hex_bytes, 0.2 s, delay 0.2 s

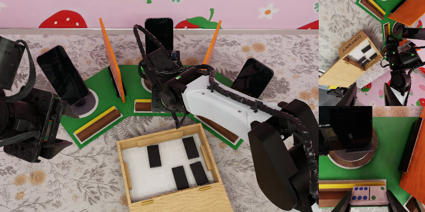R 30 722 467, 0 87 50, 100 0 -1, 53. L -155 482 255, 41 85 34, 25 -46 85, 42. Camera 759, 0 85 53, 100 0 0

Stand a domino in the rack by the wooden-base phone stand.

8567EA77782A82C8174968008008008008008008FB
